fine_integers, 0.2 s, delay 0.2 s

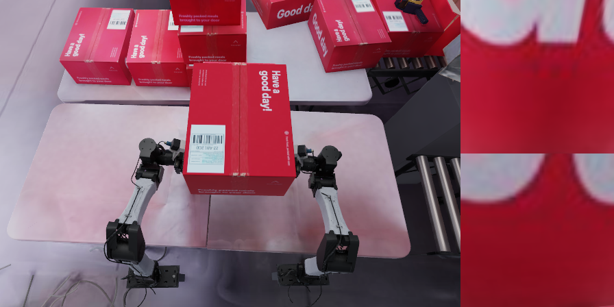R 375 -168 352, 13 99 0, 99 -13 1, 49. L 381 93 351, -5 -100 0, -100 5 3, 49. Camera -17 0 1248, 42 -1 -91, -1 -100 1
37482,-16771,35185,-12997,-11477,-13112,4871,38146,9312,35057,11902,-12085,11538,4893

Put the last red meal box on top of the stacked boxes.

39899,-16015,35768,-14101,-9967,-13077,2339,39762,9000,34949,12433,-11672,11867,2306
